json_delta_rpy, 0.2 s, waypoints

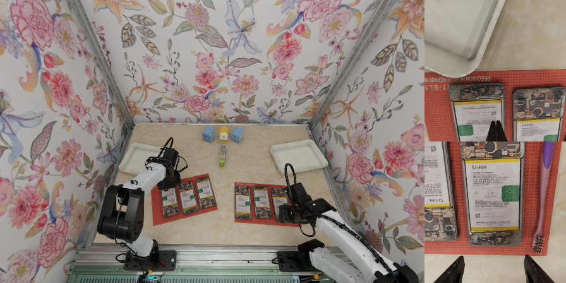R 163 -265 59, 24 -1 -97, -4 -100 0, 57. L 308 257 55, 19 3 -98, 24 -97 1, 0. Camera -113 67 913, 63 -1 -78, 0 -100 1

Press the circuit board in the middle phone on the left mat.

{"right": {"position": {"x": -0.1, "y": -0.3, "z": -0.3}, "rotation": {"roll": -0.1, "pitch": 0.1, "yaw": -0.2}}, "left": {"position": {"x": -35.9, "y": -26.0, "z": -3.9}, "rotation": {"roll": 1.0, "pitch": -0.6, "yaw": 1.3}}}
